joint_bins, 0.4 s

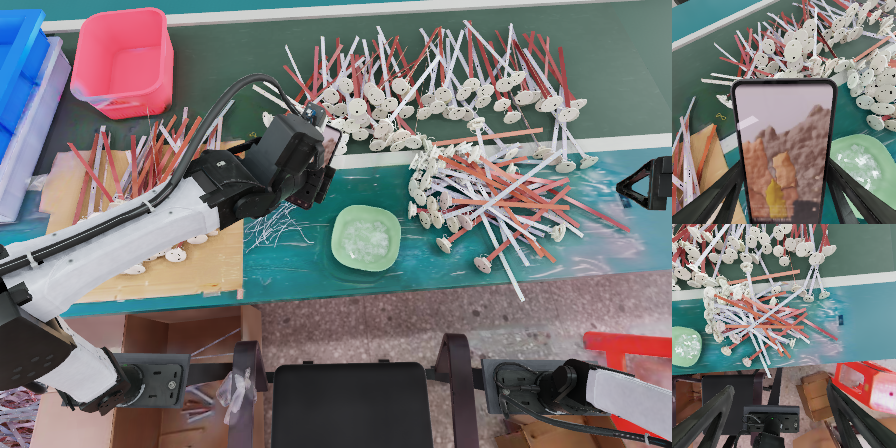R joints -13 79 98 -85 -6 -11, 278 -442 292, 44 2 -90, 1 -100 -2, 92. L joints -47 109 92 -33 -18 -13, 384 64 168, 65 -23 -72, -42 -90 -9, 79. Camera 49 3 708, 37 1 -93, 2 -100 0

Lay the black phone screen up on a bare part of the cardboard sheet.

128 128 128 128 128 128 255 137 106 109 113 152 160 167
